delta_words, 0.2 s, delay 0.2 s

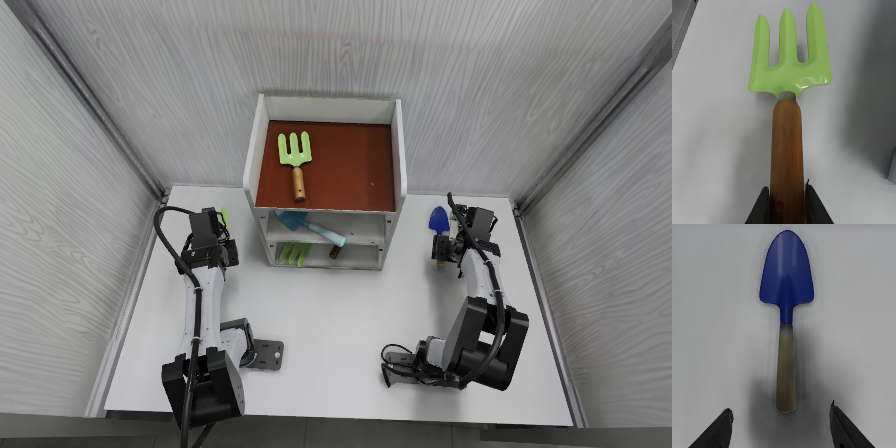R 325 891 438, 4 88 48, 100 1 -10, 64. L -288 861 401, -21 86 47, 96 10 26, 22. Camera 976, 2 87 50, 100 -2 0

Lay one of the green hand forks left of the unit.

R right 0 open 1 L left 36 down 38 away 41 tipaway 6 cw 15 tipleft 2 close 3
